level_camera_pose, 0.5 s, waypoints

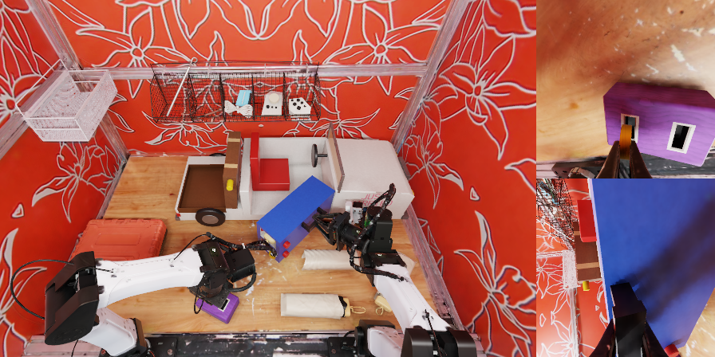R 135 695 429, -73 29 62, 20 96 -20, 21. L -175 802 259, -23 97 11, 87 25 -43, 9. Camera 874, -1 76 65, 100 1 0
R534674357427529562520596480021 L456701315477597511587525457009

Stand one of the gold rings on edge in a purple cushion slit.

R534674357427528562520596480000 L456702314475596509586526456000
